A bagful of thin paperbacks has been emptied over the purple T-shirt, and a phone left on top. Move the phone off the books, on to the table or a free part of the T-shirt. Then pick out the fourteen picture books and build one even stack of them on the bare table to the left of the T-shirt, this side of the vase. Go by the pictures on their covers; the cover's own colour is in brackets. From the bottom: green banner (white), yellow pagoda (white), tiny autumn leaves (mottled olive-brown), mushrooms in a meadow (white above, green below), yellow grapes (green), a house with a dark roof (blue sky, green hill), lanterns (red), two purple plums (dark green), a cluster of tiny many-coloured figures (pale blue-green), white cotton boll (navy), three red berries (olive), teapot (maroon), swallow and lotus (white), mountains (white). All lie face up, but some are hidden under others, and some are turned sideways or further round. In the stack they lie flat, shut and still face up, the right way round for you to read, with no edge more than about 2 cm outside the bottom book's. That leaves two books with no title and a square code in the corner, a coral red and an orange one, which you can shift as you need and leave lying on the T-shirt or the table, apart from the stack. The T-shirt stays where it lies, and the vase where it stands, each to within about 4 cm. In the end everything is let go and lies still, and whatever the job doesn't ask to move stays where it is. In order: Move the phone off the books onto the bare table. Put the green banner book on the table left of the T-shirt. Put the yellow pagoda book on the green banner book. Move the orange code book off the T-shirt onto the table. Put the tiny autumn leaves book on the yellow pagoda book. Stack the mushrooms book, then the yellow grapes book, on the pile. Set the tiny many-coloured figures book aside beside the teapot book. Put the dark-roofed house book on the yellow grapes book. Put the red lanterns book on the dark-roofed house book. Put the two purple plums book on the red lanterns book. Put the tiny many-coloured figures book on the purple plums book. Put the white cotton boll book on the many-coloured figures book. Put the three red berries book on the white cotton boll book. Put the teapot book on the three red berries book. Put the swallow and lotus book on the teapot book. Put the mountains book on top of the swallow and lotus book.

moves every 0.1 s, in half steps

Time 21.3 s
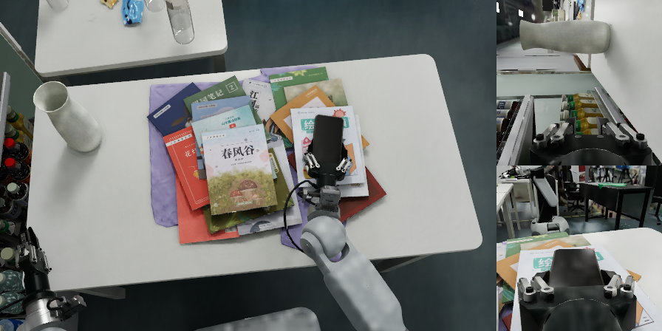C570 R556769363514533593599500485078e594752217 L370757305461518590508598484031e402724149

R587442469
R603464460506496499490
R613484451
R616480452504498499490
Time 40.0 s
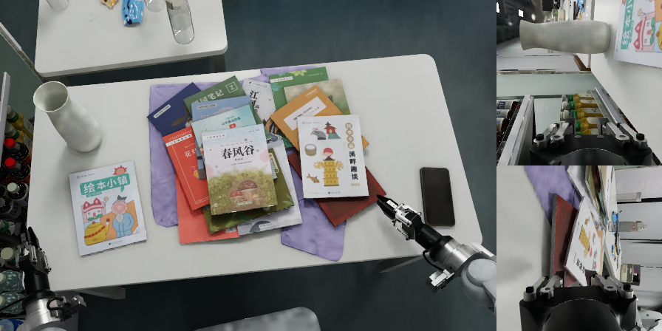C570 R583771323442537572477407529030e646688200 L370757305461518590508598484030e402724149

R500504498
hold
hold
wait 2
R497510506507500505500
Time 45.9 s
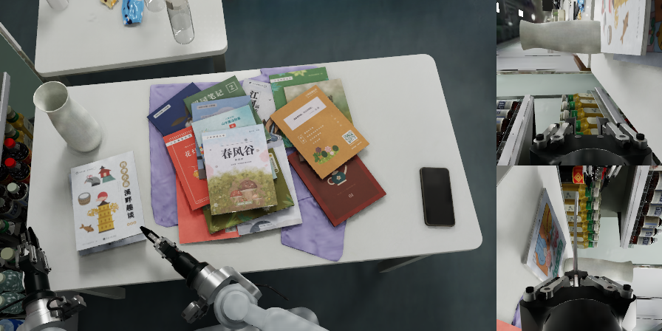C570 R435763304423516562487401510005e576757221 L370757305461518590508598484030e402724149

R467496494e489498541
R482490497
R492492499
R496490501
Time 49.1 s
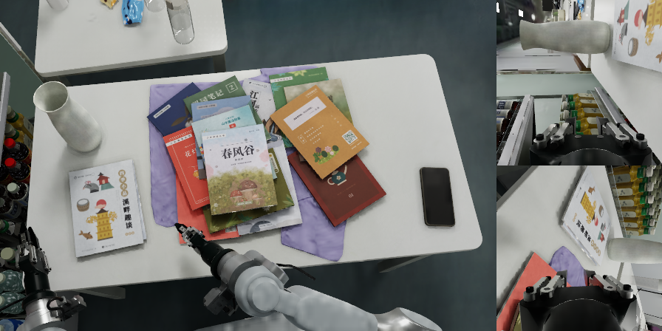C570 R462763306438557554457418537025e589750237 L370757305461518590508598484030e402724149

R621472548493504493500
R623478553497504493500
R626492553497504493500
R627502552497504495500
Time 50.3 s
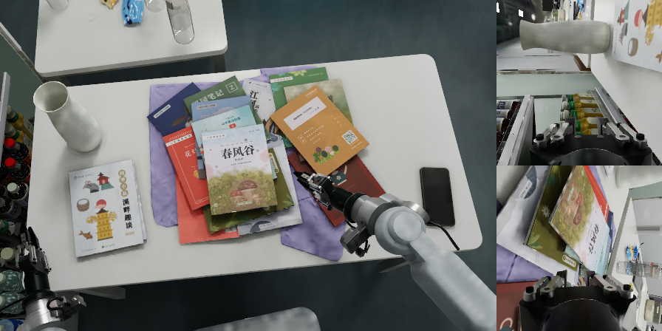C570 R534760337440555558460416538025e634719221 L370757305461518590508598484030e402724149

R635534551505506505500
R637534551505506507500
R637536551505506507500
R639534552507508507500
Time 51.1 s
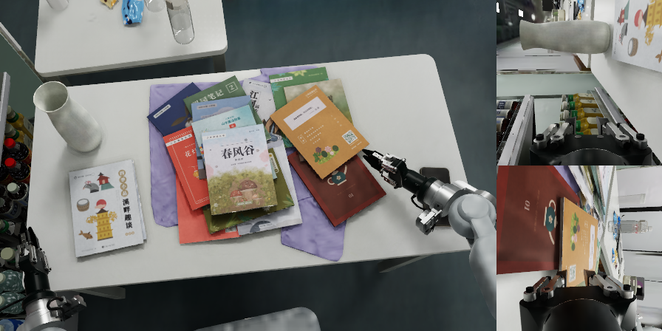C570 R578770355436538566474408528025e636716219 L370757305461518590508598484030e402724149

R558526519e508484524
R543524510500502500500
R520512504
R512512500e505492505
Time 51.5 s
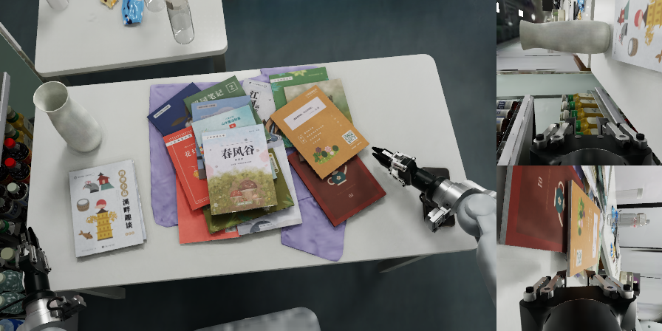C570 R584773357436536568475407526025e636715221 L370757305461518590508598484030e402724149

R506506499e505488505
R510506500
R510504502
R510504502
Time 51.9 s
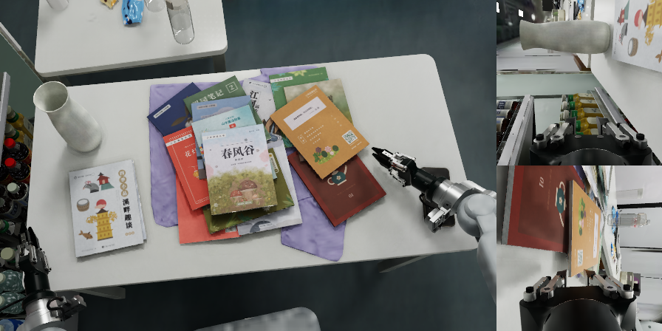C570 R584773357436537568475407527025e636714222 L370757305461518590508598484030e402724149

R506502501
hold
hold
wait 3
R499508508504500503500
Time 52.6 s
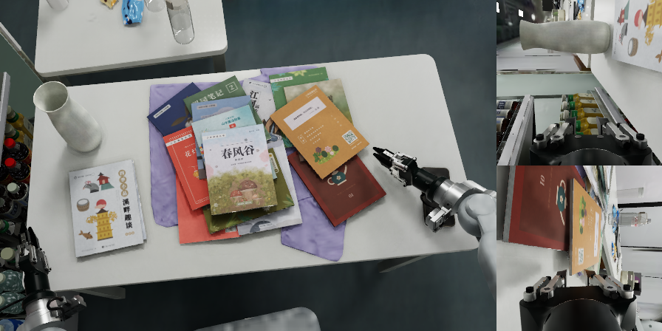C570 R585773358436536568475407526025e636715223 L370757305461518590508598484030e402724149

R495516517507500505500
R494522521509500508500
R496522522508500510500e484514530
R494514521503502505500e497498530
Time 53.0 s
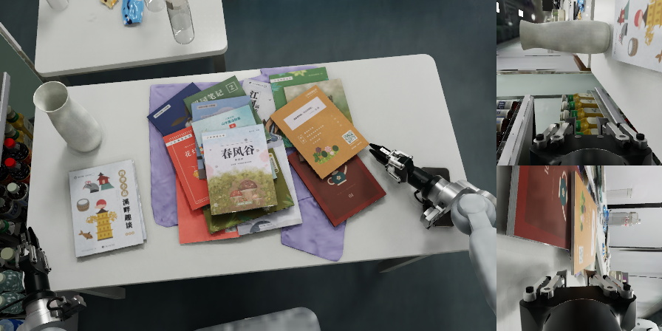C570 R584777362434529569480404521025e633719227 L370757305461518590508598484030e402724149

R489510518
R485498518
R483498515
R488502512e501490518
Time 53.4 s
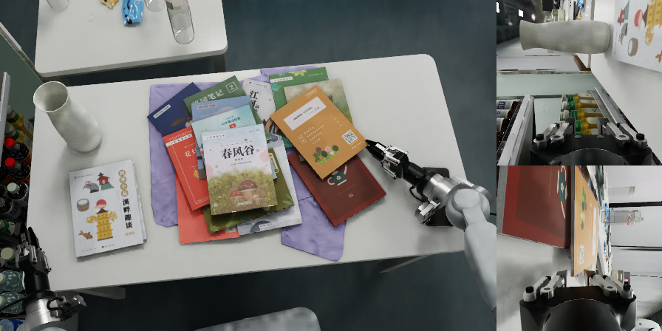C570 R581777365434529570480404522025e632719230 L370757305461518590508598484030e402724149

R490502512e504486521
R490502510
R488500510
R490500508
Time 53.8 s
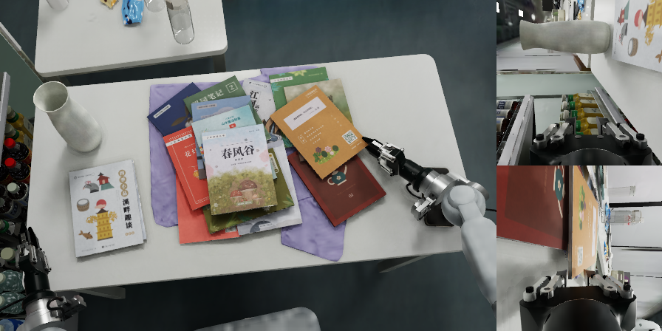C570 R579777367434530569479404521025e632718232 L370757305461518590508598484030e402724149

R495500505502500502474
R500502502500500502474e503492509
R498502500500500500485e505490507
R500504498500500498489
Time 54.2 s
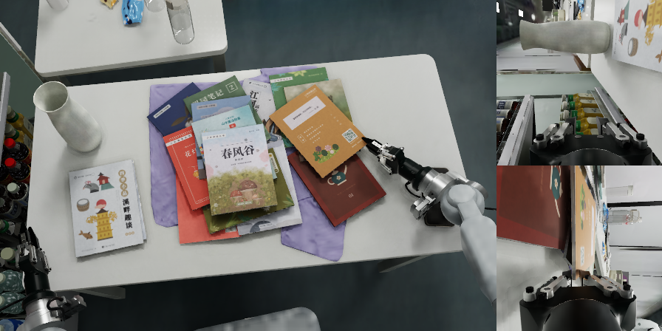C570 R579776368434529570481404521011e632717233 L370757305461518590508598484030e402724149

R498504498500500498489
R498504498500500500489
R500504498
R500504498
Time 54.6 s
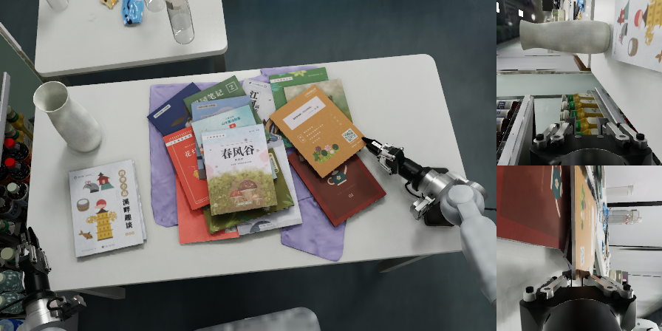C570 R579777368434528570480404521011e632717233 L370757305461518590508598484030e402724149

hold
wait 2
R500494500502500502490
R500488500504500503490
R500468500510500510490
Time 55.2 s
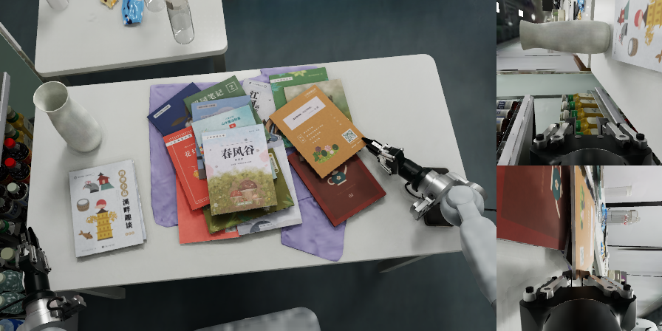C570 R579775367434526570482403519010e632717233 L370757305461518590508598484030e402724149

R500450500516500515490
R502446502516500515491e506490501
R502446502516500515493e505488505
R539438511511510508495
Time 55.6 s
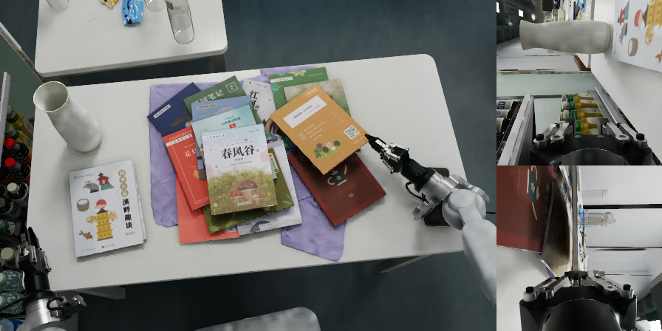C570 R580767367432513573491401510005e634715232 L370757305461518590508598484030e402724149

R573424521504520503495
R603444527502526500495
R611474526502530500495
R620500524498532500495
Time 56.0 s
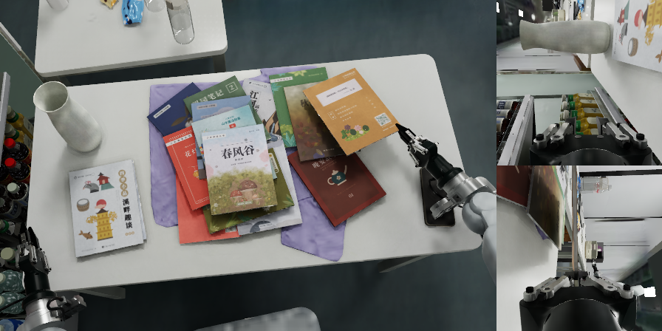C570 R600761371448514584493401512005e638709228 L370757305461518590508598484030e402724149

R627494527500532500495
R625488531502532500495
R617492527500530500495
R592500521502524500495
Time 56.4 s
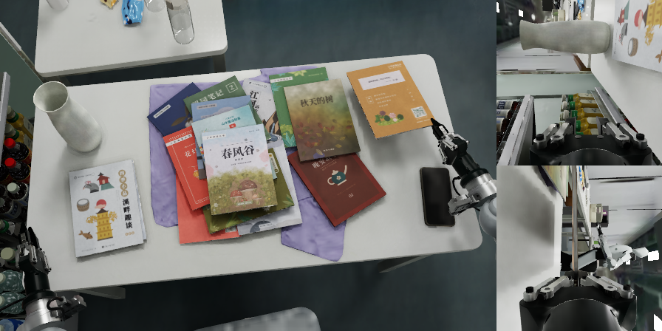C570 R624763376467517593494401516005e639708227 L370757305461518590508598484030e402724149

R570510517502518500495
R538512513502510500495
R522504512504506501495
R510492510504504503495
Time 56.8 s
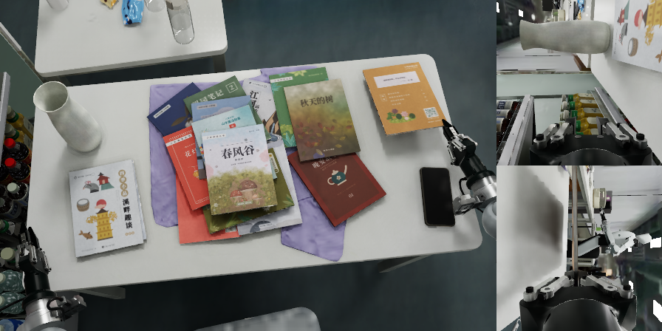C570 R632768377473518595495402517005e637711228 L370757305461518590508598484030e402724149

R503488507
R501482506
R501480506
R501482506
R501482506
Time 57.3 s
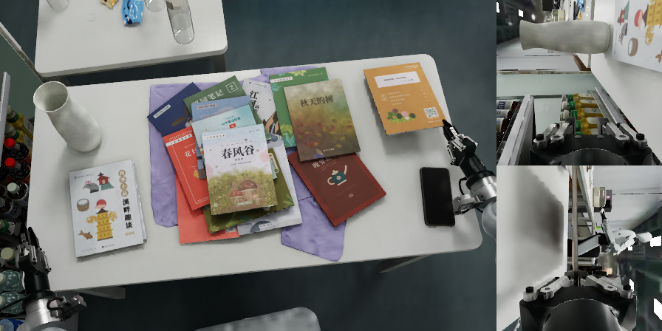C570 R632767377474517595495402517005e637711228 L370757305461518590508598484030e402724149

R499484506
R499488504
R500494502
hold
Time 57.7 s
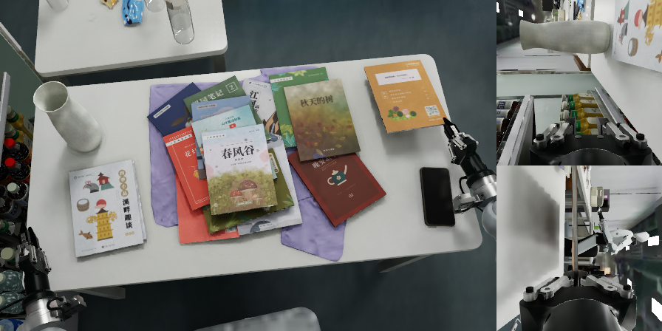C570 R632766378474516595496401516005e637712228 L370757305461518590508598484030e402724149

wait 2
R502504502
R501508504
R499524504500498498495
R499536504
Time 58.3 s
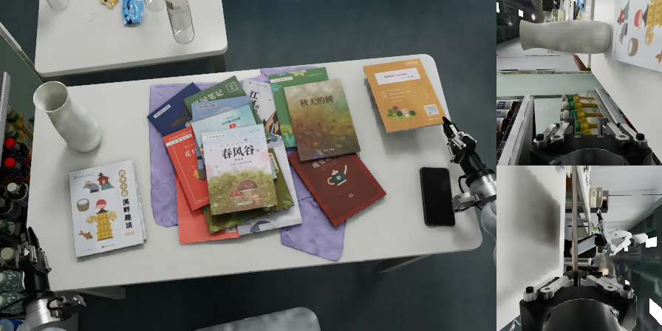C570 R632768379473515595495401514005e635713230 L370757305461518590508598484030e402724149

R503542505498498498495
R505540507
R505536507485500495521
R502534502473500493521
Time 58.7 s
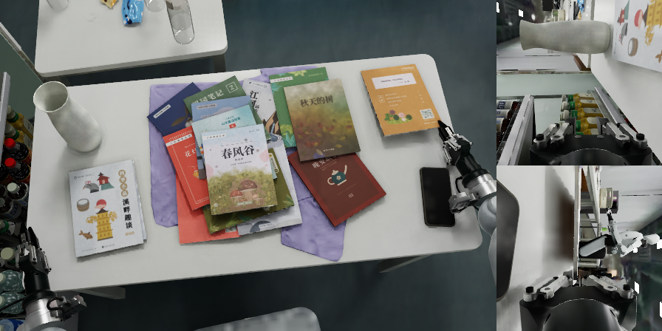C570 R633776380473523593493403522015e633716233 L370757305461518590508598484030e402724149

R498522502471500493516
R494526501469500492505
R504516476483498495500
R520500457
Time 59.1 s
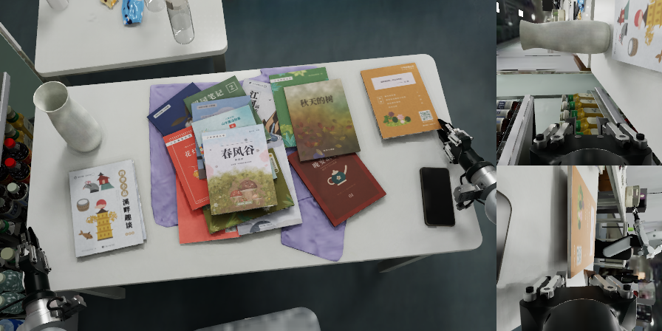C570 R634778378474537589489407536026e637709232 L370757305461518590508598484030e402724149

R519492440
R506468444496496499500
R451474458498482500500
R403500466496474497500
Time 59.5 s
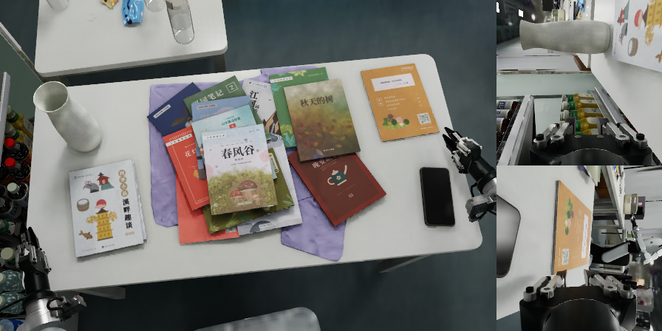C570 R630772370468537587487407535026e642700226 L370757305461518590508598484030e402724149

R378514466496472499500
R384510469498470500500
R386514469498470500500
R387510471498472500500
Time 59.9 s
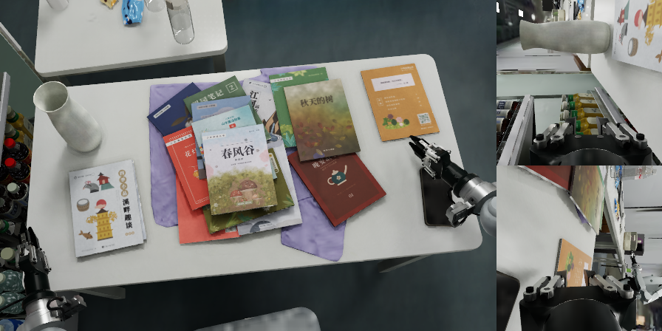C570 R607772364452538579479407532026e642700227 L370757305461518590508598484030e402724149

R387510471498474500500
R393512474498474500500
R409514475498478502500
R430512481498482500500
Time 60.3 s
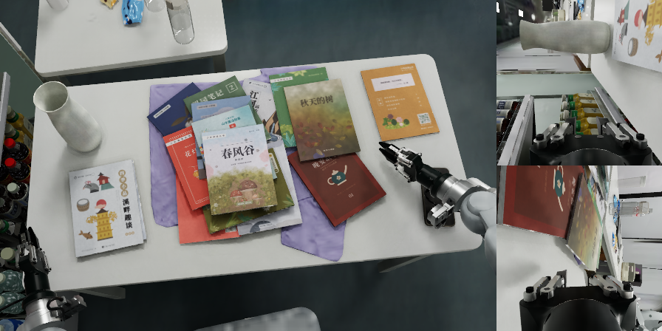C570 R588773360439538570475407528026e641703228 L370757305461518590508598484030e402724149

R454512486496488499500
R469510490498494500500
R485510491
R493512493
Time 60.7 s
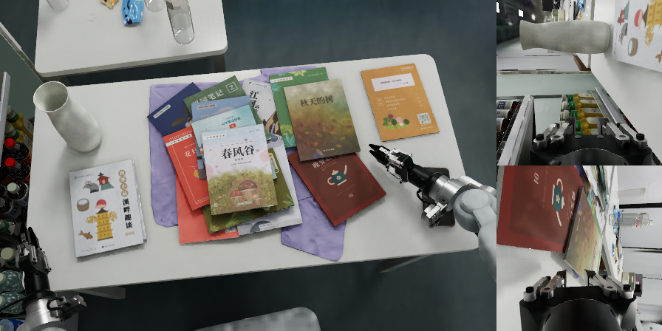C570 R583773359436538567474407527026e640704229 L370757305461518590508598484030e402724149

R499512494
R499512494
R499512494
R499512494
R499510496
R501508496
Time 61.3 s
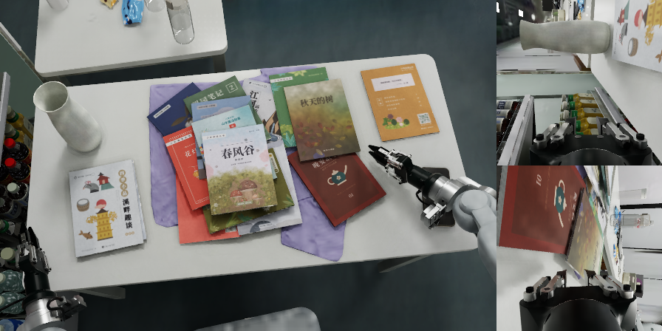C570 R582774359436538567473408527026e640704229 L370757305461518590508598484030e402724149

R500504498
hold
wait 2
R497510506504500503500
R492518513505500505500
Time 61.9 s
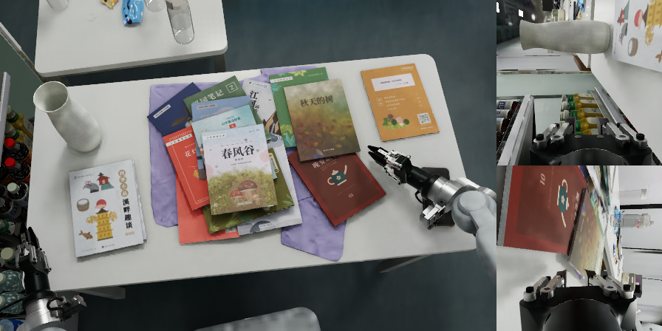C570 R582775359436538567473407527026e640705229 L370757305461518590508598484030e402724149

R489522516506500509500
R492516521508500510500
R490512521505500505500
R486500524
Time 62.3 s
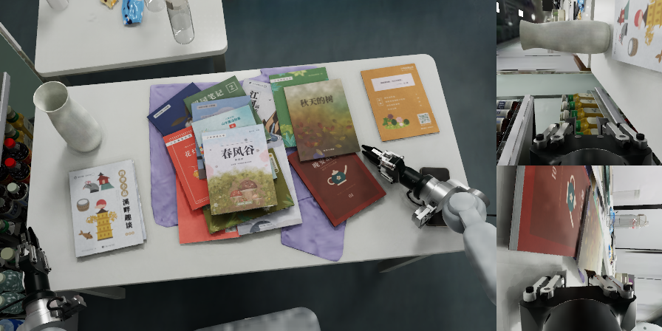C570 R580780362434532568478405523026e635714231 L370757305461518590508598484030e402724149

R483492525e494500523
R479494525e494498523
R484496521
R486494520
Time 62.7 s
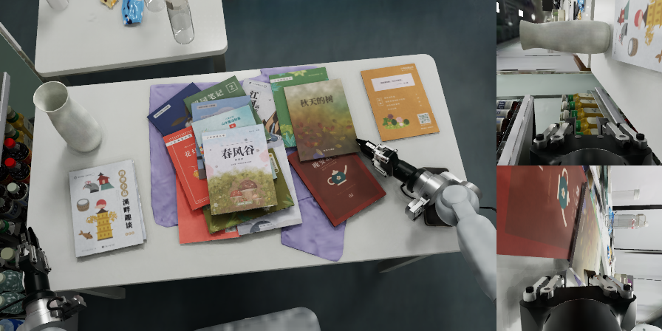C570 R575779366434531568478405522026e633715235 L370757305461518590508598484030e402724149

R489498516
R494496511
R494496509
R494496513
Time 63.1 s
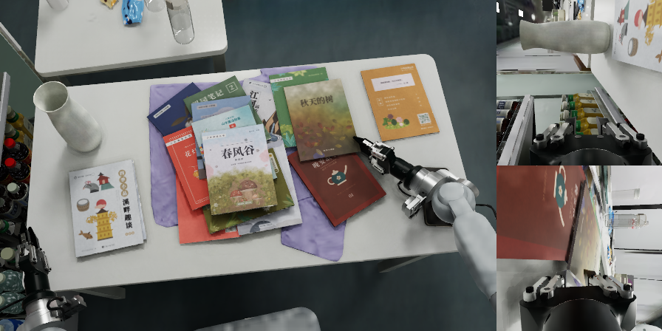C570 R574779368434531568478405522026e632716237 L370757305461518590508598484030e402724149

R489496514e499494516
R492496513e499492516
R497494508500500500474
R501494506500502500474
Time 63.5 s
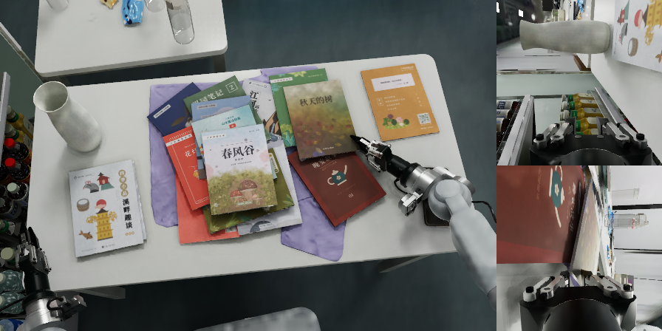C570 R572779370434531568479405522016e632715239 L370757305461518590508598484030e402724149

R501496504500500500484
R504502501500500498486
R504504501500500498486
R502504500498500498486
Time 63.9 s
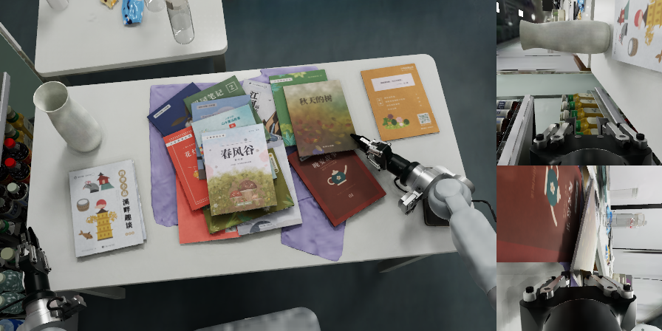C570 R572778370434531569479405522015e632715239 L370757305461518590508598484030e402724149

R502504498
R502504498
R502504498
R502504498
R502504498
R502504498
R502504498
R502504498
R502496498502500502490
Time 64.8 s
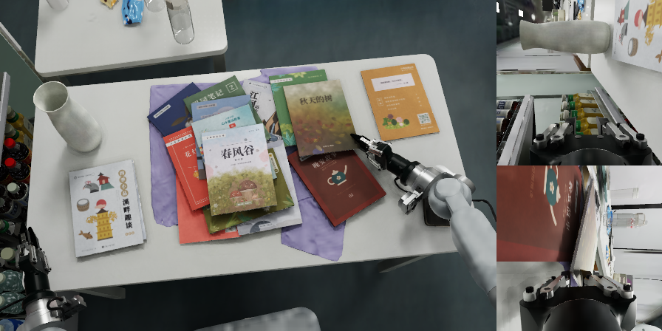C570 R572778371434531568478405522014e632715239 L370757305461518590508598484030e402724149

R502488498505500505490
R500468500512500512490
R500452500517500517490
R500446500519500520490
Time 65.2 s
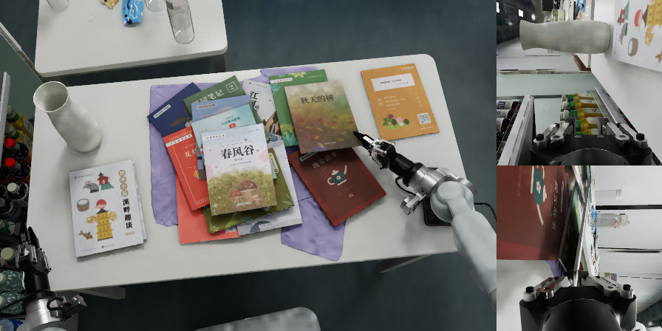C570 R572772370432520571486402514006e632715237 L370757305461518590508598484030e402724149

R498444500519500520493
R457432488512500512495e514482488
R418424471505500507500e526466478
R380424456503494507500
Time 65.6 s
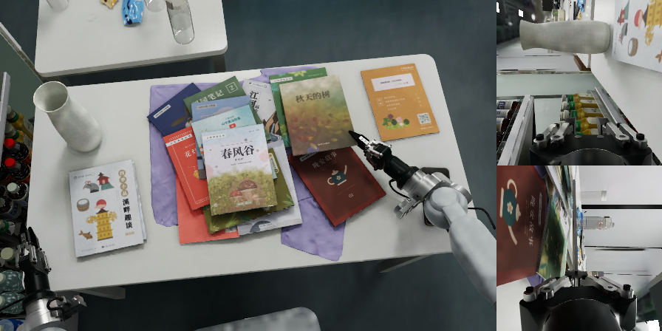C570 R564763366432514572490401509004e635712234 L370757305461518590508598484030e402724149

R373440450503494507500
R375450451503494505496
R376456453503494505496
R374458453503496507496
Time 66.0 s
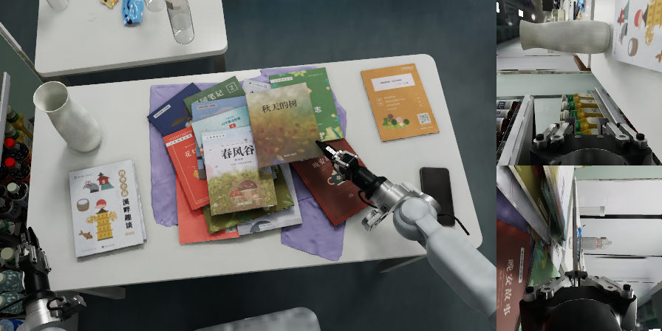C570 R541758357431515571489401510004e635713232 L370757305461518590508598484030e402724149

R373462448503496507496
R371460448503494507496
R375460451503494507496e470548499
R376456453505496507496e464554499
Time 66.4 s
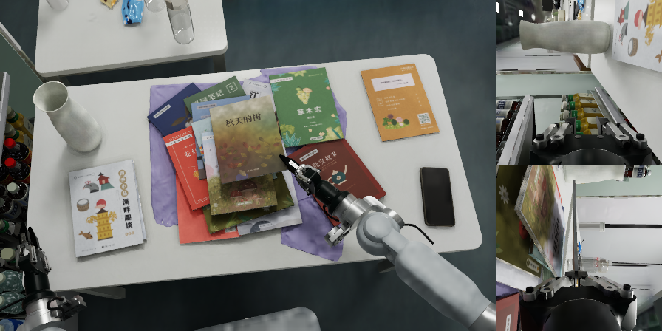C570 R518756347430516569488401510004e630720232 L370757305461518590508598484030e402724149

R378454453503496507496
R377462451503496507496
R376458453505496507496
R377468451503496507496
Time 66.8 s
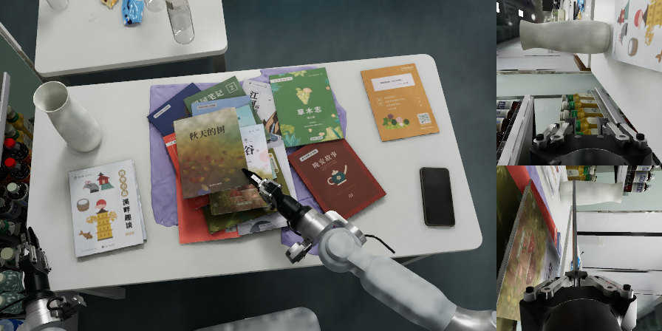C570 R495755337429516568488401510004e621731234 L370757305461518590508598484030e402724149

R378468453503496507496
R379472452503496507496
R379472452503496507496
R380478454501496504496
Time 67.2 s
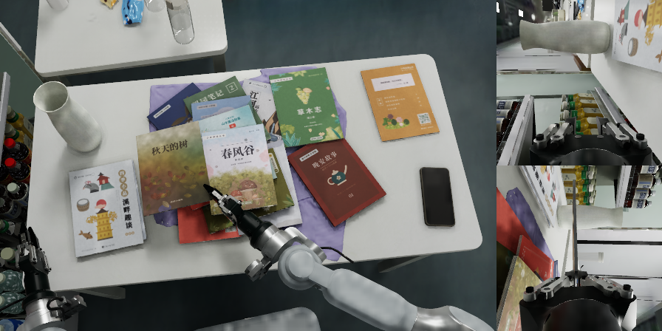C570 R471755327428516567487401511004e606742236 L370757305461518590508598484030e402724149

R382486456501496504496
R386498457503496505496e407550495
R386510457e403548486
R394518458499498504496
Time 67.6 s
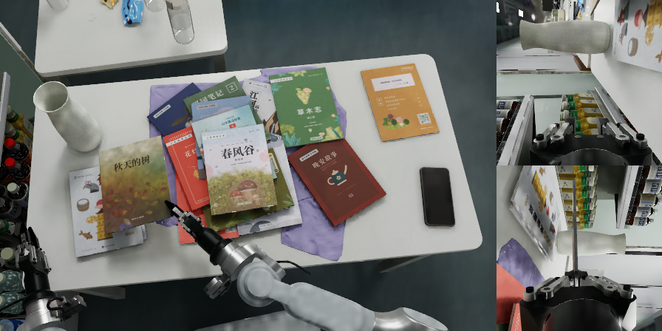C570 R448758318426516566487401510004e589751236 L370757305461518590508598484030e402724149

R399518461
R416506470
R429500477501498504496
R455494490
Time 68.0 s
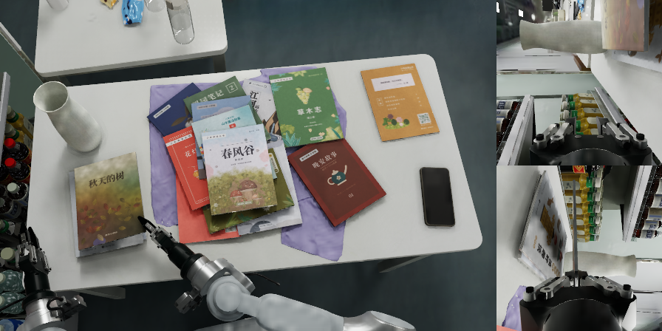C570 R434763311426517565487402511004e576754235 L370757305461518590508598484030e402724149

R472488497e473506493
R485482503e485504493
R491480503
R497480506
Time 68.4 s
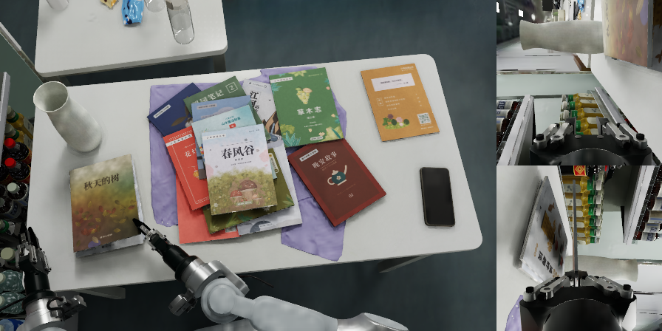C570 R431764310426517565487402511004e573755235 L370757305461518590508598484030e402724149

R497480506
R497480506
R497478508
R497484504
R498488502
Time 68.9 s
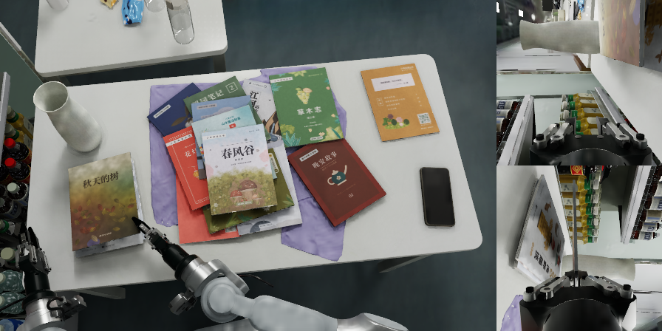C570 R431763310426516565488401510004e573755234 L370757305461518590508598484030e402724149

R498490502
R498494502
R500496502
hold
